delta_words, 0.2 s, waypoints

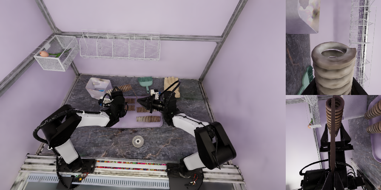R -13 600 427, -94 11 34, 6 99 -15, 5. L -163 627 523, -26 8 96, 0 -100 9, 47. Camera 824, 1 79 62, 100 -1 0

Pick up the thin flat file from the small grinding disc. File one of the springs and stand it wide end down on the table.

R right 48 down 1 away 21 tipnear 1 cw 9 close 5 L left 47 down 10 near 24 tipnear 6 ccw 6 tipleft 15 close 46
